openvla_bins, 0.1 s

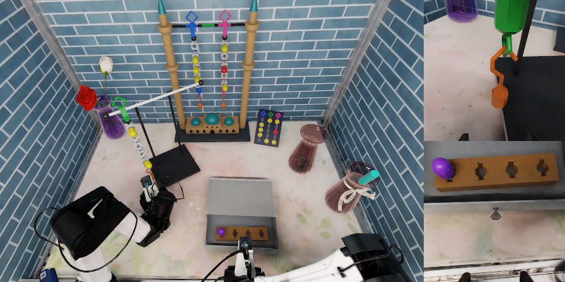R 89 374 652, 8 12 99, 100 3 -8, 38. L -228 181 885, -34 -48 81, 92 -35 18, 44. Camera 847, -3 -65 -76

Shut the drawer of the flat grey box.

128 128 128 128 128 128 106 129 129 126 128 129 128 124
